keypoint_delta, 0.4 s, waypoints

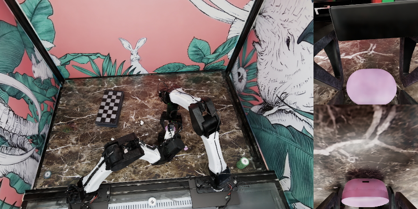R 72 956 487, -3 95 -31, 99 -1 -13, 74. L 68 973 462, 13 42 90, 99 2 -15, 74. Camera 986, -1 83 56, 100 1 0

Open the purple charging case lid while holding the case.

R500499499504500499495500500 L500501501499498499508500499
